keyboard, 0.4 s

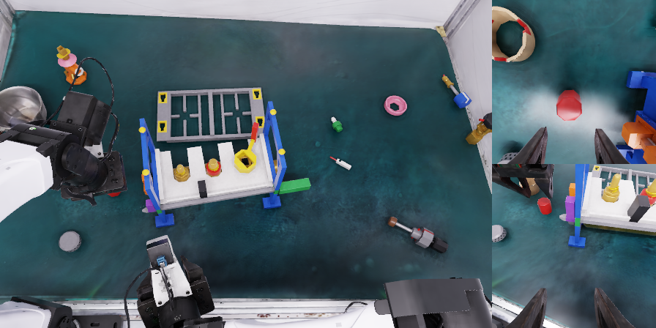R -99 627 114, -31 58 76, 94 6 34, 49. L -238 659 278, -2 97 24, 97 -3 22, 44. Camera 724, 4 90 44, 100 -5 0

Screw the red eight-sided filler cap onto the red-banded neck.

-
